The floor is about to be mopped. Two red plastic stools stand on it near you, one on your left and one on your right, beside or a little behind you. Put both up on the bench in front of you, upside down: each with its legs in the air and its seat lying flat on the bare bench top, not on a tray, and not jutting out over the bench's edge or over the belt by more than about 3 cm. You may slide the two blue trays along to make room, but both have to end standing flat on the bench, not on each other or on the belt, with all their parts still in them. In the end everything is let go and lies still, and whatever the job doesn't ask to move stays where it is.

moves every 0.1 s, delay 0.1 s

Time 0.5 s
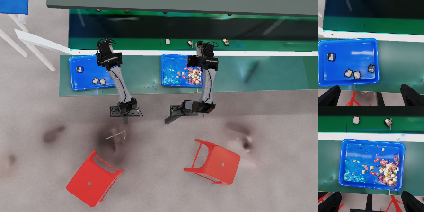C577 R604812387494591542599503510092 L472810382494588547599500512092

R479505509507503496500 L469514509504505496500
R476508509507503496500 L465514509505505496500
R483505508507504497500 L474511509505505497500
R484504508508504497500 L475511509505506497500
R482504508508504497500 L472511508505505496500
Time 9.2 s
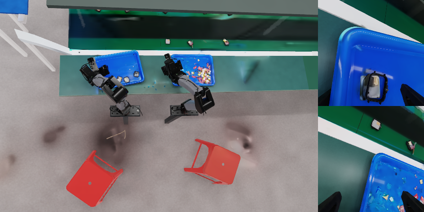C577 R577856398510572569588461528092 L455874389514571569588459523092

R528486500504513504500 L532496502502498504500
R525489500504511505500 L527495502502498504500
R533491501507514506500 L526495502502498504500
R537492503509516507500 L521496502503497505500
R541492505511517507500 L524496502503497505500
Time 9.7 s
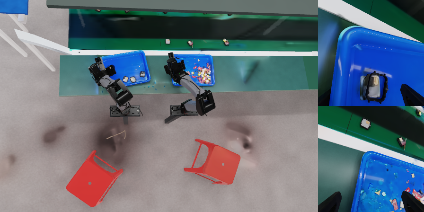C577 R584854397516571568591462518092 L467874390515572568588459523092

R542488507514519508500 L528495502503497505500
R542486508516519508500 L528495502503497505500
R539485508516518508500 L526495502504497505500
R541485507517518508500 L525495502504496504500
R541485506518518508500 L525495503504495504500
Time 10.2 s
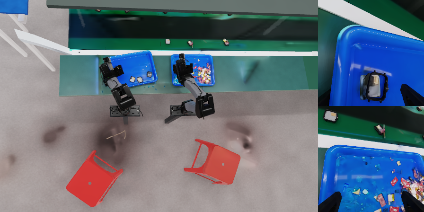C577 R602857397529567568593464495092 L480874390515573567589460522092

R539485505517517508500 L523495503504495504500
R539484504518517508500 L524495503505495504500
R539483504519517508500 L524495503505495504500
R537484503518516508500 L523494503505495504500
R537485501519515507500 L504492502505495503500
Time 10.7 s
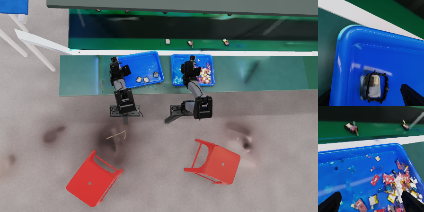C577 R620858395543561567590470470092 L492874391515574566590462522092

R537485500519515507500 L485489502506494503500
R533486500519514507500 L477487502506495503500
R534484500520514507500 L475475502506497503500
R534484499521514507500 L477463503506500504500
R533486498519513507500 L479456506507502505500
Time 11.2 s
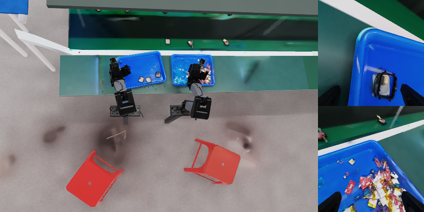C577 R636858391556555562582477447092 L489873390512574566587461528092

R524487501517509506500 L484457505507503505500
R515487505515505504500 L490467500504504504500
R509489506513503504500 L494473498503503504500
R507491505511502504500 L494475499503503504500
R506490505510501503500 L494476501504502505500
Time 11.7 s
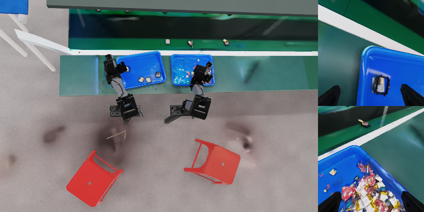C577 R645858388562551560574485435092 L484861391512573567588460527092

R505491505510501503500 L493477502505502505500
R504492505509501503500 L494479502505502505500
R504492505509501503500 L494478502506502505500
R505492505509501503500 L494478503506502506500
R505492505508501503500 L493477504507501506500
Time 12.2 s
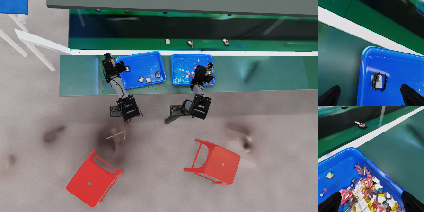C577 R647857388564549559572488432092 L483857390514574566587460527092

R503492505508500503500 L494479504507501506500
R502491506508499503500 L494482504507501506500
R501491507508499503500 L495485504507501506500
R500491507508499502500 L495485505507501506500
R500491507508499502500 L495485505507501506500
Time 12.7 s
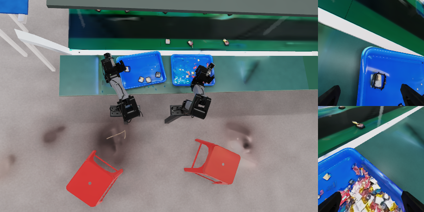C577 R649858387564549558571488431092 L482855390514574566587460527092

R500491507507499502500 L495485505507501506500
R500492506506499502500 L495487505506501505500
R500494504505499501500 L495491505505500504500
R500494503504499501500 L496495505503500503500
R500495502 L497496504502500502500
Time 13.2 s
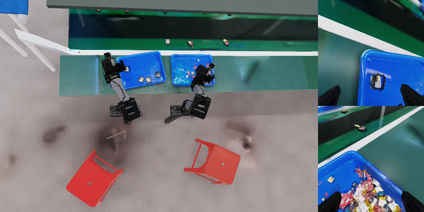C577 R648857388563548561572494431092 L482852390512572569589462524092

R500497501 L497497503
R500497500 L498498502
R500497500 L498499501
R501498500
hold
